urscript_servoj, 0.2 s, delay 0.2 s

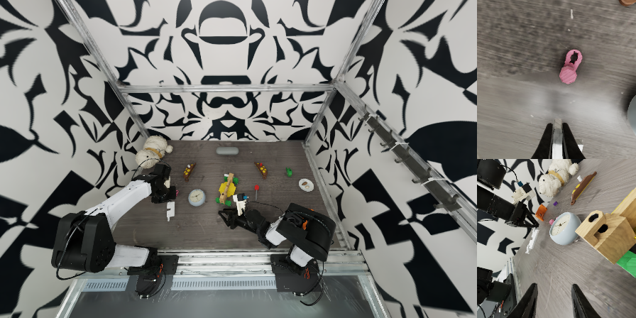R joints 53 97 13 70 -8 45, 199 8 86, 45 86 -23, 52 -47 -71, 34. L joints -6 85 54 -47 -7 -15, 277 296 67, 16 11 -98, 19 -98 -8, 8. Camera -54 -57 801, 63 -1 -78, -1 -100 1
servoj([0.9309, 1.6858, 0.2194, 1.2301, -0.1422, 0.7841]) # right
rq_move(159) # right
servoj([-0.1117, 1.4864, 0.9408, -0.8244, -0.1285, -0.2614]) # left
rq_move(233) # left

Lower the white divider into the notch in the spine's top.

rq_move(158) # right
servoj([-0.2954, 1.3591, 0.8735, -0.6427, -0.0416, -0.6646]) # left
rq_move(255) # left
